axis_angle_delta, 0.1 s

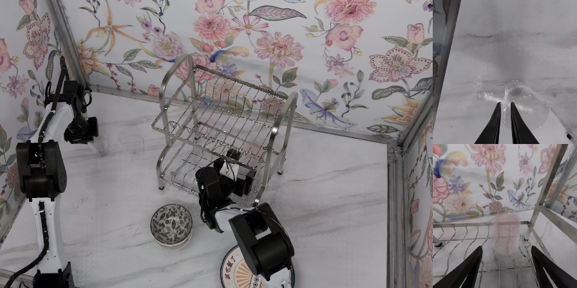R 475 -80 117, 93 -34 -17, -33 -94 4, 77. L 482 430 70, 22 2 -98, 39 -92 7, 16. Camera -251 -175 1204, 58 14 -80, 24 -97 0

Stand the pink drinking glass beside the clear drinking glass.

right position: 4.1 -1.3 0.3; rotation: 0.16 -0.82 -0.54 3.5; gripper: 7.8
left gripper: 2.6
